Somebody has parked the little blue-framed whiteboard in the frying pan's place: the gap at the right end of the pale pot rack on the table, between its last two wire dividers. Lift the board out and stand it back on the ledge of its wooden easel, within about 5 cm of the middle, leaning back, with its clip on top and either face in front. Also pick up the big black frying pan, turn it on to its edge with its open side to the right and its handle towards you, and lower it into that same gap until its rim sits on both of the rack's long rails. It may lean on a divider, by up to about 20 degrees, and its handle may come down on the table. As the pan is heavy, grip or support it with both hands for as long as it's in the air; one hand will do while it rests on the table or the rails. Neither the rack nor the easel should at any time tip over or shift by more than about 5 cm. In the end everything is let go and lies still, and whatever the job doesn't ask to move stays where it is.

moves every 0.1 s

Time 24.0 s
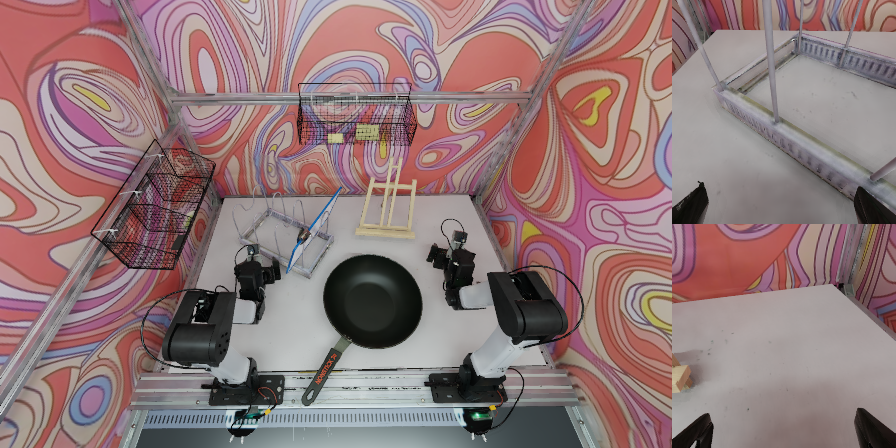C551 R600699384521531593597502478088 L435704374485540590599505515087

L502494494501504502463
L505489489502508504463
L510481479504514507480
L512475473506519509500
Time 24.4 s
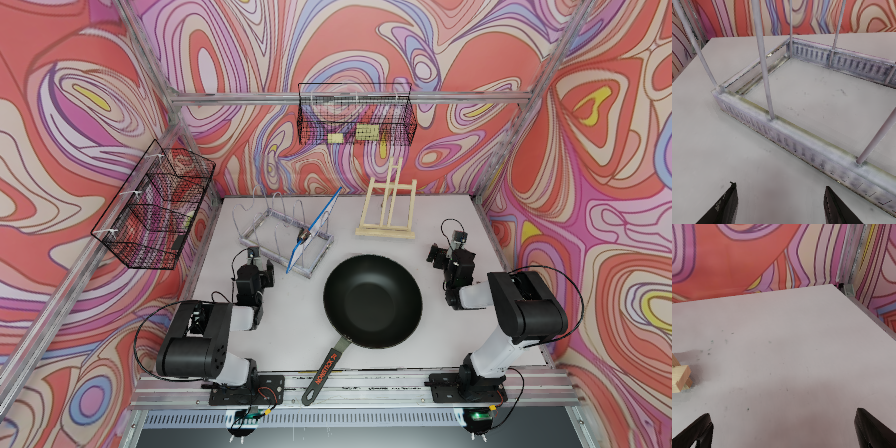C551 R600699384521531593597502478088 L436700369490537592599508508051

L518476469506522510500
L523481468505524511500
L531486469504525511500
L535489470504525511500
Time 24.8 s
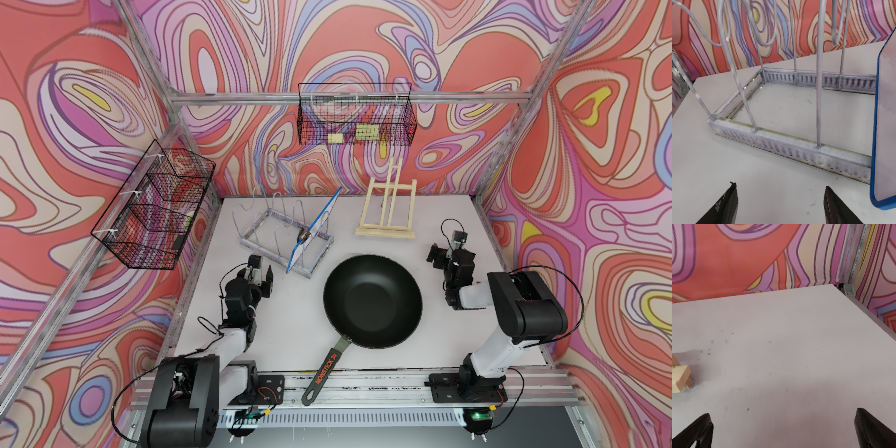C551 R600699384521531593597502478088 L441692361504529596598516491051

L540488474504526509500
L545486478504526508500
L546484482503525506500
L543483484503522504500
